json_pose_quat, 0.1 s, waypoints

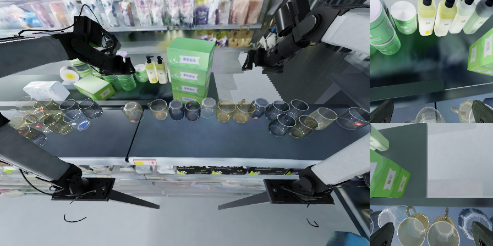R 423 -281 244, 56 15 -82, 0 -98 -18, 92. L 457 292 226, 66 -18 -73, -14 -98 11, 92. Camera -76 -3 545, 59 3 -81, 1 -100 -3
{"right": {"position": [0.423, -0.281, 0.244], "rotation": [0.085, -0.953, 0.026, -0.291], "gripper": 0.092}, "left": {"position": [0.457, 0.292, 0.226], "rotation": [0.076, 0.929, -0.048, 0.359], "gripper": 0.092}}

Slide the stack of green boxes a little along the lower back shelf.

{"right": {"position": [0.497, -0.225, 0.154], "rotation": [0.135, -0.939, 0.087, -0.305]}, "left": {"position": [0.553, 0.237, 0.134], "rotation": [0.116, 0.907, -0.059, 0.400]}}
